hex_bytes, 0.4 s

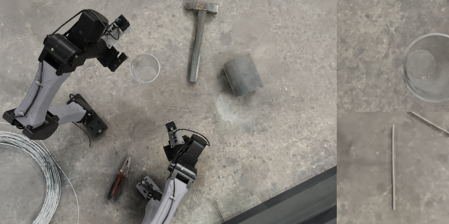R 23 1028 -55, -18 89 43, 94 2 35, 6. L -170 822 250, 34 89 30, 65 0 -76, 92. Camera 1134, 0 100 5, 100 0 0

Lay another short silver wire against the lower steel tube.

7FF8057FC808804802EFD800800800800800800000
